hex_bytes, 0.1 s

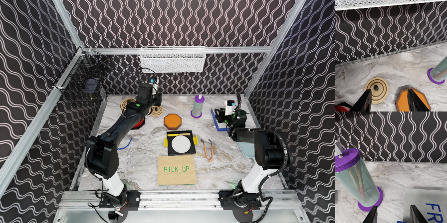R 320 747 605, -31 25 92, 95 18 27, 39. L -67 615 615, 28 46 84, 96 -5 -29, 46. Camera 879, -1 78 62, 100 1 0

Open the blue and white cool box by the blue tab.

7C080B7F47987CE7D79147F87607C683C7C87DF840
